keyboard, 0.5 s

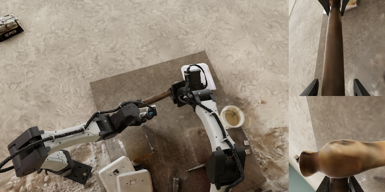R 159 918 427, -39 81 44, 32 56 -76, 27. L 20 900 350, 49 57 66, 30 60 -75, 51. Camera 1064, 4 91 40, 100 -4 0

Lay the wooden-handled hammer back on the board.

R> x27 L> f1 x1
